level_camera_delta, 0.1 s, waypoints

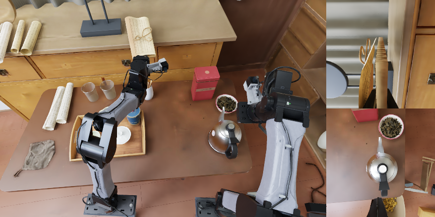R 281 567 349, 0 88 47, 100 0 -1, 0. L -97 572 673, 0 -1 100, 0 100 1, 11. Camera 883, -1 83 55, 100 1 0

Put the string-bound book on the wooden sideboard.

R500500500500501500500 L505510564500510502489
